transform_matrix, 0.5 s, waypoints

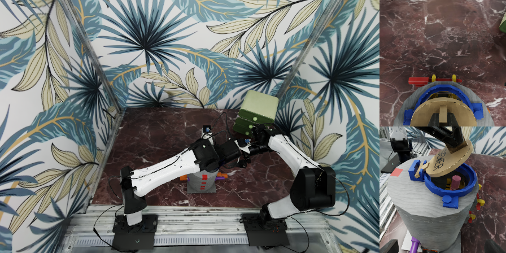R 247 -130 220, -10 92 -37, 99 13 5, 83. L 240 -12 280, 66 0 -75, 2 -100 1, 7. Camera -99 68 890, 61 -2 -79, -1 -100 2
right matrix: -0.096 0.990 -0.100 0.247 0.362 0.129 0.923 -0.130 0.927 0.052 -0.370 0.220; gripper: 0.083
left matrix: 0.748 0.016 0.664 0.240 0.021 -1.000 0.000 -0.012 0.664 0.014 -0.748 0.280; gripper: 0.007

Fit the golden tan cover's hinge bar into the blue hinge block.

right matrix: -0.090 0.991 -0.103 0.247 0.364 0.129 0.922 -0.129 0.927 0.046 -0.372 0.220; gripper: 0.084
left matrix: 0.796 0.010 0.605 0.249 0.005 -1.000 0.010 -0.013 0.605 -0.006 -0.796 0.262; gripper: 0.005
